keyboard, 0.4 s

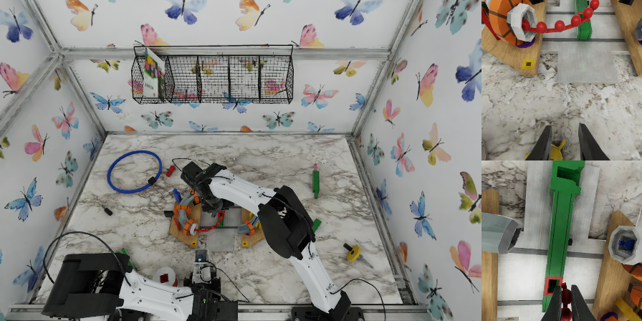R -63 813 459, 13 95 28, 98 -17 12, 12. L -104 844 251, 0 62 78, 100 -1 0, 29. Camera 883, 0 78 63, 100 0 0

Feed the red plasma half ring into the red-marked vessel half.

R> d1 s10 e9 x2
